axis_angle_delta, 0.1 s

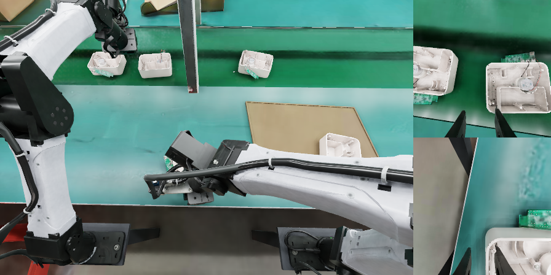R 141 53 34, -9 42 -91, 98 20 -1, 24. L 598 280 111, 54 9 -84, 14 -99 -2, 30. Camera 56 -7 552, 43 2 -90, 2 -100 -1

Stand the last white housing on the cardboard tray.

right rotation: 0.44 -0.06 0.90 0.2; gripper: 2.4
left position: -0.2 0.0 2.2; rotation: -0.04 -1.00 0.00 1.9; gripper: 3.0
